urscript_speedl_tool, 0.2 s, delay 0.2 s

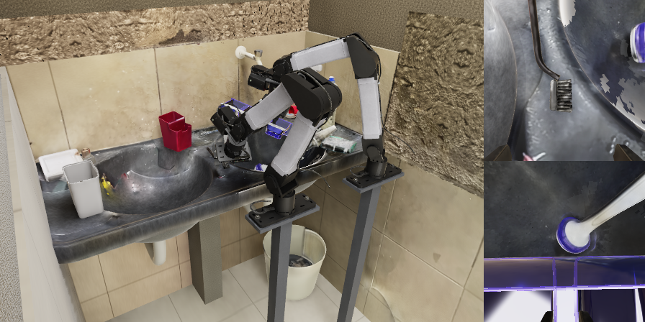R 110 539 1267, -5 90 44, 87 25 -41, 18. L -43 607 1093, -16 75 64, 97 0 24, 73. Camera 663, 0 49 87, 100 0 0

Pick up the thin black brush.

speedl(in_tool([0.000, 0.000, 0.000, -0.03, 0.02, -0.01]), a=5) # right
rq_move(255) # right
speedl(in_tool([0.000, 0.000, 0.000, 0.00, 0.00, 0.00]), a=5) # left
rq_move(56) # left
